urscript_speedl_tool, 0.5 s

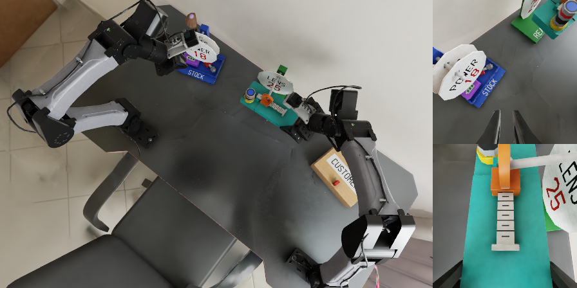R 238 832 248, -52 77 37, 58 0 82, 82. L -100 744 393, 56 82 14, 24 0 -97, 16. Camera 952, 0 98 19, 100 0 0

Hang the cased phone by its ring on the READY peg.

speedl(in_tool([-0.005, 0.028, 0.014, 0.00, 0.00, 0.00]), a=5) # right
rq_move(73) # right
speedl(in_tool([0.000, 0.000, 0.000, 0.00, 0.00, 0.00]), a=5) # left
rq_move(211) # left
